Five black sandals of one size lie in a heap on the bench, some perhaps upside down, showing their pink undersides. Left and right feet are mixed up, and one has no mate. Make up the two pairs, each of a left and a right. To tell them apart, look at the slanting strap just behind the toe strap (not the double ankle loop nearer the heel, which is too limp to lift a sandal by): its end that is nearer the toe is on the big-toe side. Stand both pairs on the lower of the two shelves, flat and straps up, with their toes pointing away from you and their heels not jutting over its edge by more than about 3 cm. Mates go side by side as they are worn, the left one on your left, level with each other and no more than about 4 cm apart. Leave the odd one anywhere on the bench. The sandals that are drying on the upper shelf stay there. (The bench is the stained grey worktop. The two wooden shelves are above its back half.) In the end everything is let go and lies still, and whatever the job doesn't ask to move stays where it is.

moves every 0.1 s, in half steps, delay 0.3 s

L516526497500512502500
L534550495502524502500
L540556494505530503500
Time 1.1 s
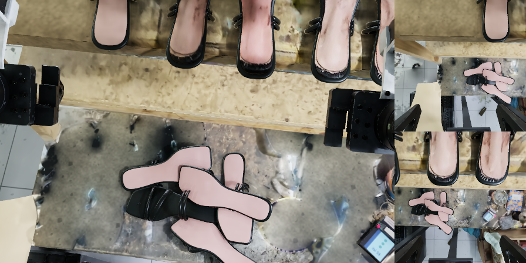C570 R555631302504590543600500491095 L443627310505588547600500491095

L545550499511536504500
L548546506517540503500
L548546506516538501500
L551548508516540501500
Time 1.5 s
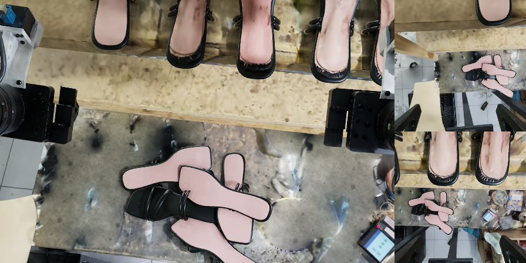C570 R555631302504590543600500491095 L446637308508590543598500482095

L551548510516542501500
L549546510516540501500
L551548510516540499500
L553552511518542498500
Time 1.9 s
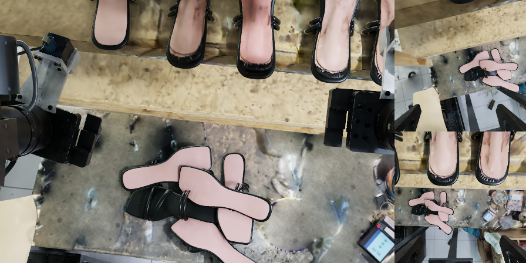C570 R555631302504590543600500491095 L453648306514589543594502465095

L551550510518540498500
L553550511518540498500
L554550513518542498500
L554548513518540498500
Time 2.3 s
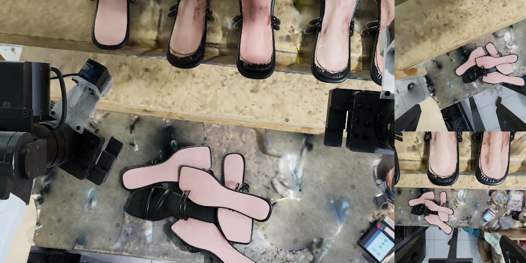C570 R555631302504590543600500491095 L459660305521589541586504448095

L554550513516540497500
L556554513516542497500
L554554513514540497500
L555558511514542497500
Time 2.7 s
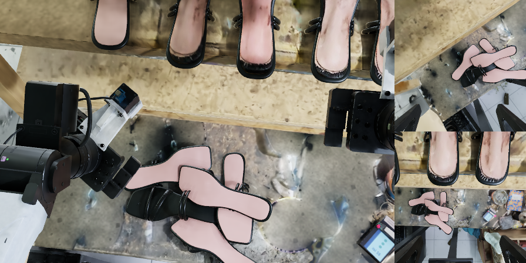C570 R555631302504590543600500491095 L466671305528588540575506434095

L557558510516542497500
L555556511516540497500
L555556509516542497500
L557556510515542495500
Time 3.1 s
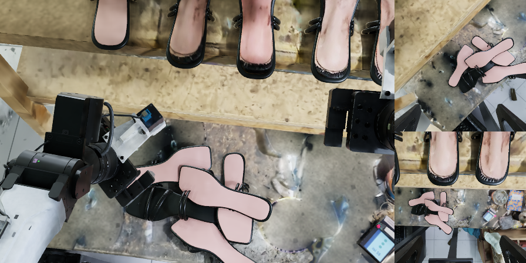C570 R555631302504590543600500491095 L472683304534587536561509421095

L555552511515540495500
L557556506515542495500
L559556506515544495500
L556552504515540495500
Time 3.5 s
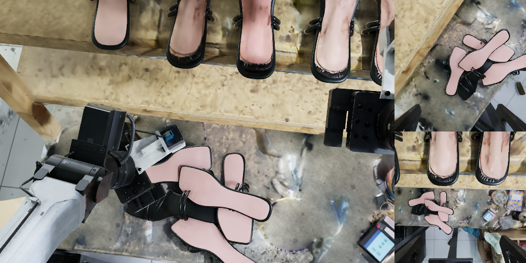C570 R555631302504590543600500491095 L479695303539587531545511412095

L558554502515542493500
L559556500515542493500
L557554498513540493500
L556556496513542493500
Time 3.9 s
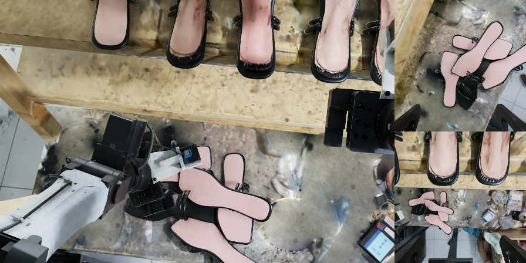C570 R555631302504590543600500491095 L485706302543587525528514405095

L557556498515542493500
L554554497515540493500
L557556498514540491500
L558554504516540490500
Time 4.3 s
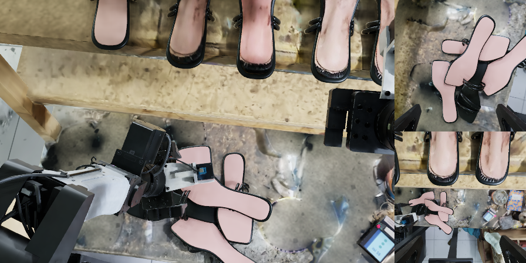C570 R555631302504590543600500491095 L492718301546587519510516402095

L559554508514540491500
L547532510512530489500
L541524512512526489500
L534522507510524490500
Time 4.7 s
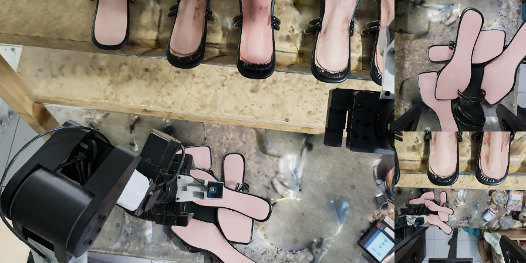C570 R555631302504590543600500491095 L497730298548587513492519402095

L533530501507524492500
L530528496505522493500
L527522494503518493500
L523518495503516493500
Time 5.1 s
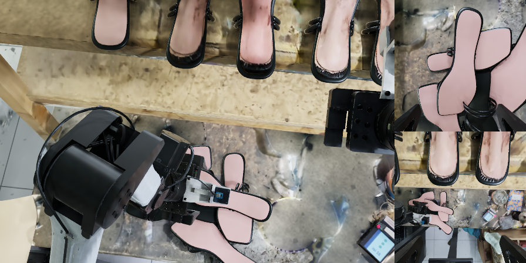C570 R555631302504590543600500491095 L501735300550586512481525405095

L521516493501514494500
L519516494501514494500
L519516492499514494500
L518516490499514494500
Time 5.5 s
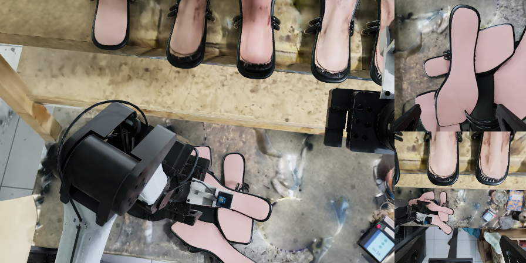C570 R555631302504590543600500491095 L504739301551585511475527407095

L516512488497512495500
L514508489497510495500
L512504487497508495500
L512504487495506495500
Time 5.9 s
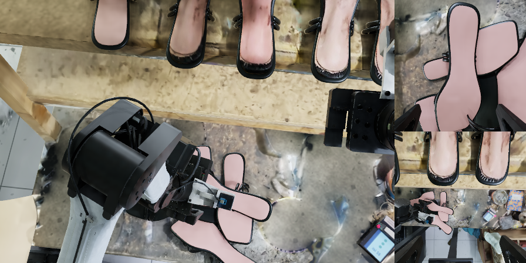C570 R555631302504590543600500491095 L505741301552585511472529408095

L512504487495506495500
L509504486495506495500
L508504488495506495500
L505502493
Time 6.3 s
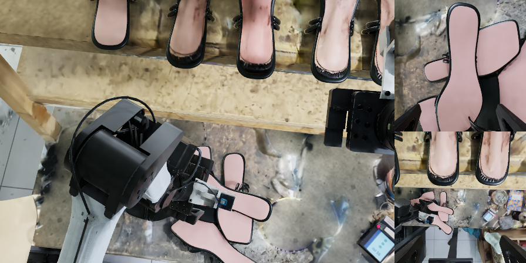C570 R555631302504590543600500491095 L505742301552585511471530409095

L503500497
hold
hold
hold
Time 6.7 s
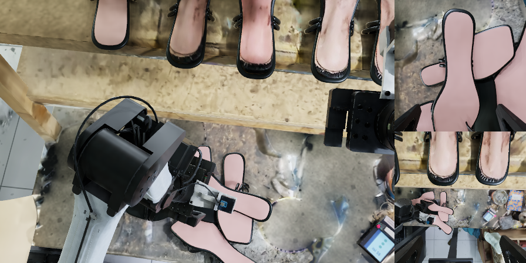C570 R555631302504590543600500491095 L506742300554584508469528409095

hold
L509524504498498500500
L518542506498496498500
L520544508
L518538506
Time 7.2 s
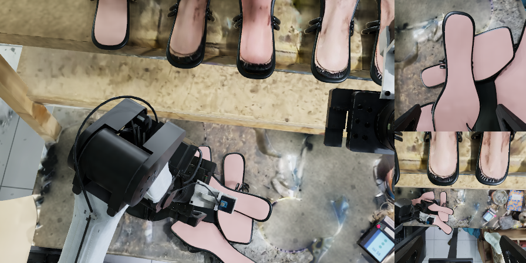C570 R555631302504590543600500491095 L507742300555583507469528409095

L519526512501496496500
L517522515503496495500
L515520511
L512518508
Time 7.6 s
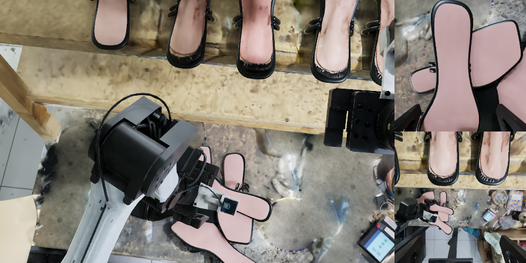C570 R555631302504590543600500491095 L509750300554584505468526409095

L512516508
L509510506
L509510506
L507512505
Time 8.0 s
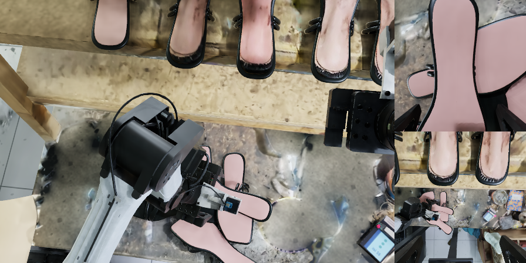C570 R555631302504590543600500491095 L510754301555583506469527409095

L507510505
L504508501
L505506503
L505504503
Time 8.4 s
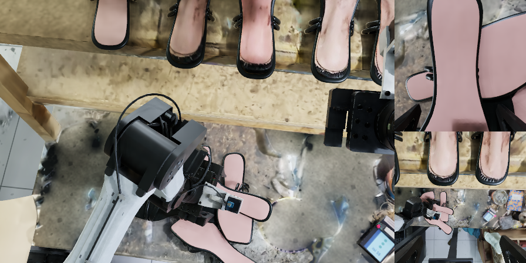C570 R555631302504590543600500491095 L512756302556583506469528409095

L503504503
L503502503500496500460
L503500503500496500460
L499504496497496503460
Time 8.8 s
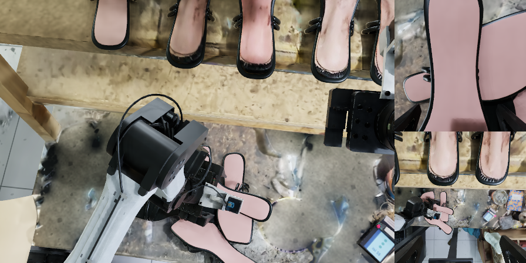C570 R555631302504590543600500491095 L512757302556583506469528409095

L497504497497496503460
L497504497497496503460
L497504497498498502460
L497504497
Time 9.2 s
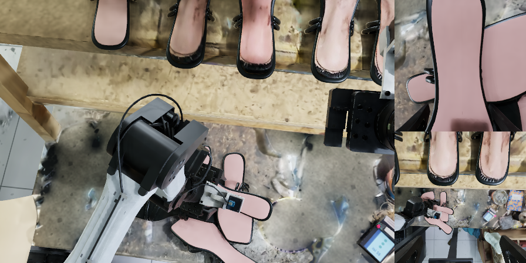C570 R555631302504590543600500491095 L512757303556582507470529409073

L497502497
L497502497
L497502497
L497502497
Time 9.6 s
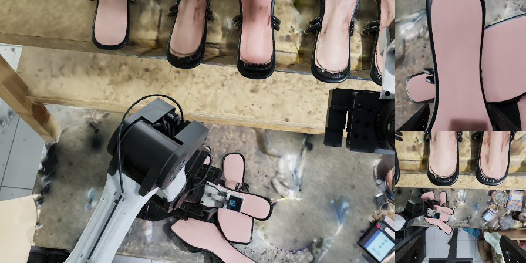C570 R555631302504590543600500491095 L513757303556582507471528409073

L497502497
L497502497
L497502497
L497502497
L497478497
L497452497
L500416502
L506388507
L515406521505500495490
L521434532509500492490
L513466524507500494490
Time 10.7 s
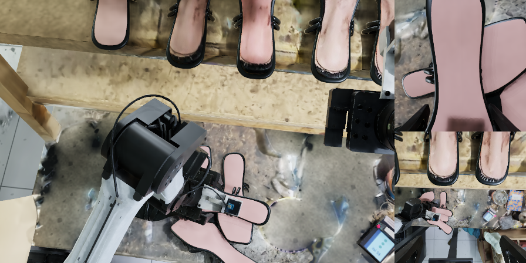C570 R555631302504590543600500491095 L510752299553585504470523408073

L510480516505500495490
L513476522507500494490
L513476524509500492490
L513476524509500492490
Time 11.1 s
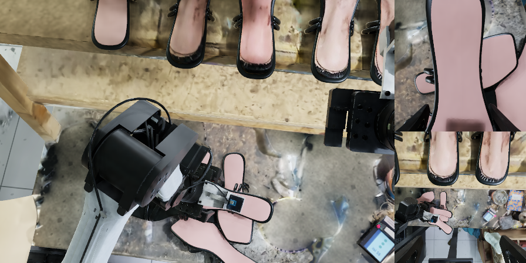C570 R555631302504590543600500491095 L510745299553585504470523408073

L515478523509500492490
L514482517507500494490
L511488514505500495490
L508492510
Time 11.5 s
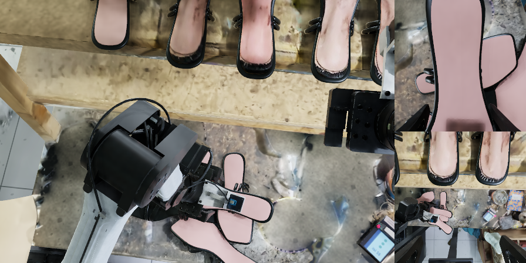C570 R555631302504590543600500491095 L511744300553584504470524408073

L506496507
L505496505
L502498502
hold
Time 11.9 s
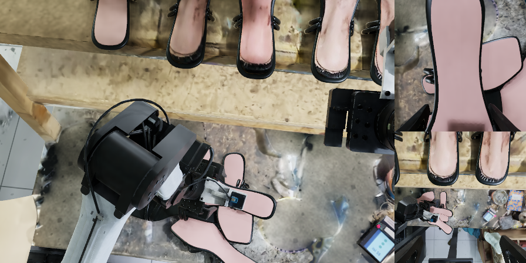C570 R555631302504590543600500491095 L512743301555583506470526408073

hold
hold
hold
R492516491499502515486 L502470500508506490490
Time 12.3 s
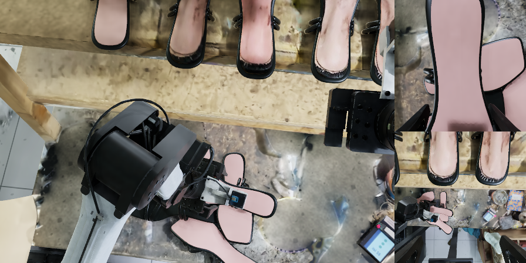C570 R555631302504590543600500491095 L512742302555583507470527409073

R486532483500504527486 L502440502516510480490
R481534479500504531493 L500432502518512480490
R472534475504504538500 L506422507523516475490
R464532477507504543500 L508420509527518472490
R468524482506502538500 L504444501520516477490
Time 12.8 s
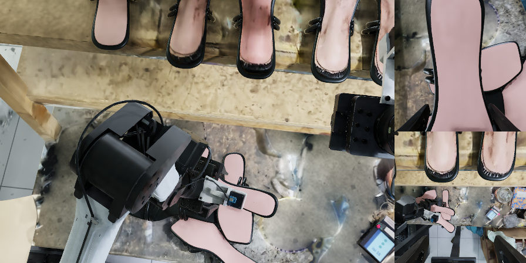C570 R555635300499591541599505489081 L512737302560580509471532410073

R466526485507502542500 L507440503523518475490
R462530486508502545500 L509432504527520472490
R459544478505504554500 L507416505532522467490
R455544479506504556500 L510402510535522462490
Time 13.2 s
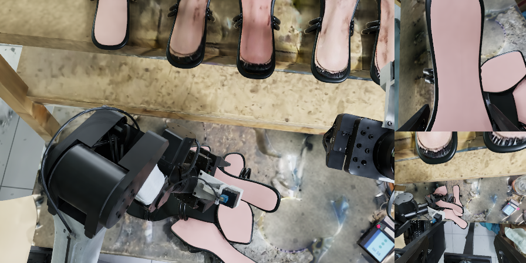C570 R552641296486590541596522485081 L513726304570570514471545416073

R454542487508502558500 L513400512536524460490
R455540491508502558500 L512400510536524460490
R457540499510502557500 L514402509536526460490
R460542504509502560500 L514400509536526460490
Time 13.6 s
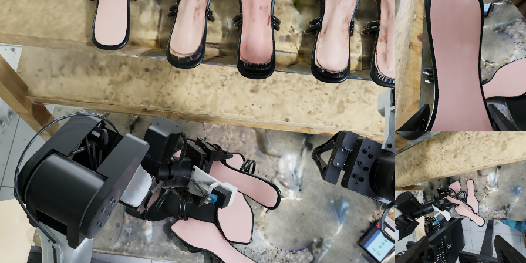C570 R549651292467585540587544478081 L514713306582555516474561425073

R462544514507502562500 L515404515539526461490
R466542522507504562500 L516404525539526461490
R468536533507504560500 L520410537539528461490
R470530541507504560500 L522420544539530463490
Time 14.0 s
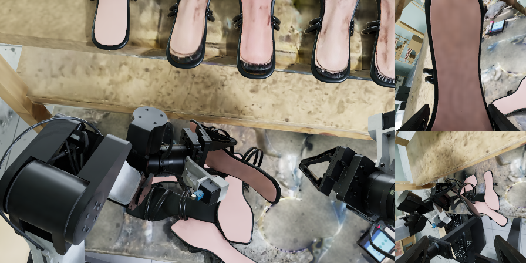C570 R545660290447574541571565475081 L515699309592536515481576438073

R474522551508504556500 L529448531530530469490
R476516552507504552500 L530472514523528475490
R477508548508502545500 L529484502516526480490
R480502541506502540500 L518494498510516488490
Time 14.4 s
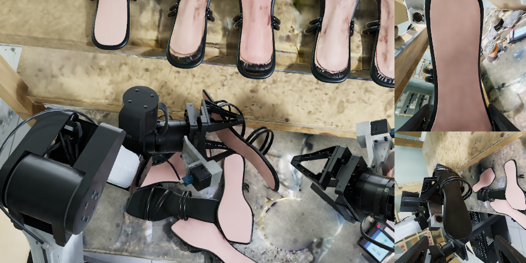C570 R542670294430558541550581471081 L519684316599514507491590458073

R483498534505504534500 L512498498505508493490
R486492532506504527500 L507506496
R490488529507504523500 L506514501
R491488526503504524500 L505518503494496501490
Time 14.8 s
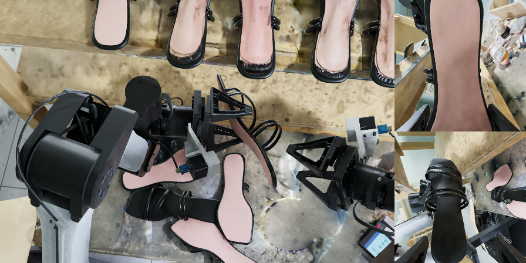C570 R539676300420544541533589470081 L522680318600503496496595468073

R491488524503504524500 L505520505494496501490
R490490522501504522500 L506518507494496501490
R490490521501504522500 L504512507496494501490
R493486516502504518500 L502504508
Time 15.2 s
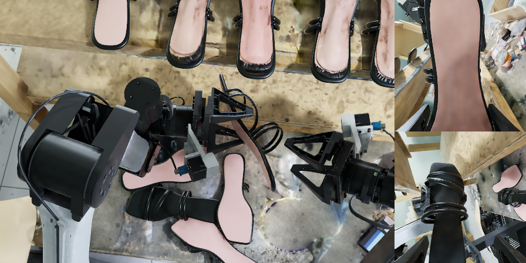C570 R539677303417537542527592471081 L522679317600502494496595469073

R494484511501504514500 L501500506
R496482509501502512500 L499500504
R495482507501502512500
R493482506499502513500
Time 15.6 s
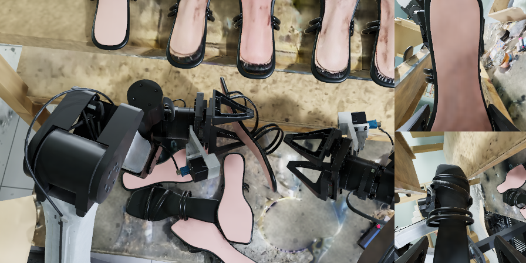C570 R538678305416533543522593471081 L523681317600502494496594467073

R493484504499502513500
R492486502498502511500
R494490501498502509500
R496494499
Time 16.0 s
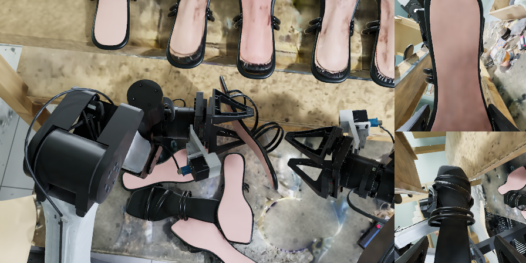C570 R538678306416532544521594472081 L523681318600502495496594467073

hold
hold
hold
hold
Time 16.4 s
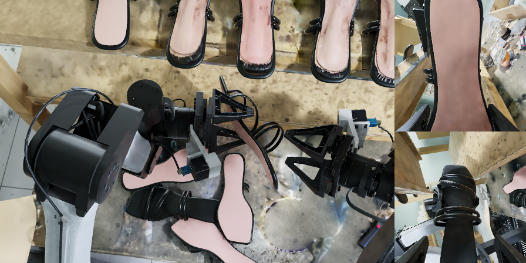C570 R537676306415528544517594472081 L523681318600502496496594467073

R480502494498498500500
R463504491498496500500
R453504490
R460498492502498498500
R475494499
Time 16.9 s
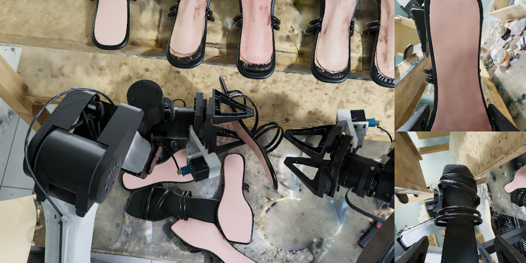C570 R536676306414528543515594470081 L523681318600502496496594467073

R484496503
R486498501
R486498501
R486496501505502497500
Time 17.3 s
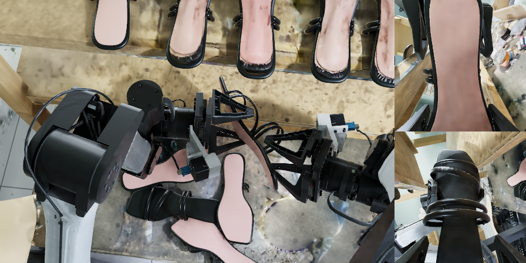C570 R529677304413528540516594469081 L523681317600502496496594467073

R488496502505502497500
R491498504506502499500
R493498504508502498500
R497496503507502496460
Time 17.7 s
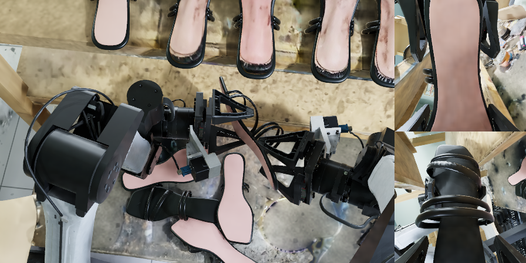C570 R526677303413528540515593468081 L523681317600502496496594467073

R498494502507502496460
R501492504507502496460
R503498503507500494460
R503498503507500494460
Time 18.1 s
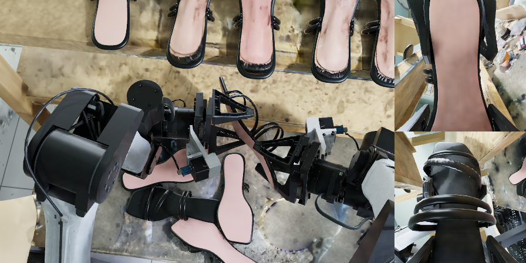C570 R524677303413527540514593467056 L523681317600502496496594467073

R502498502507500494460
R502498502507500494490
R502498502507500494490
R502500502505500495490
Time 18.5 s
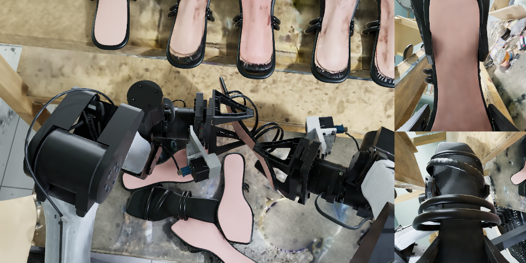C570 R524677303412527540514594468049 L523681317600502496496594467073

R503500503503500495490
hold
hold
hold
